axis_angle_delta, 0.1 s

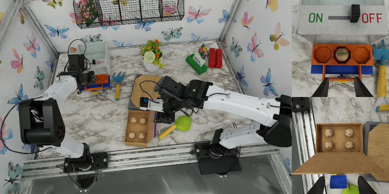R 128 -35 190, 10 47 -88, 98 -19 1, 54. L 399 288 136, 60 2 -80, 4 -100 0, 41. Camera -170 22 860, 51 -3 -86, -9 -100 -3

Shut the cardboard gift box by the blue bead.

right position: -0.3 0.1 -0.8; rotation: -0.39 0.67 0.63 0.8; gripper: 5.5
left position: 0.0 0.0 0.1; rotation: 0.45 -0.87 -0.19 0.2; gripper: 4.1
